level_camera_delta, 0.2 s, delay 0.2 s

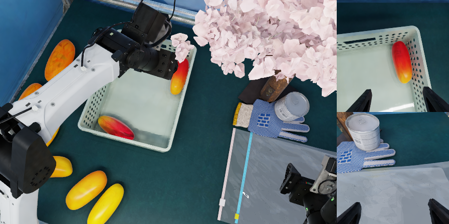R 365 703 102, 24 59 77, 95 1 -31, 92. L -19 631 387, 33 86 38, 90 -17 -41, 73. Camera 762, 0 93 36, 100 0 0

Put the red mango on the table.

R500500500500500500501 L521543519502496498501
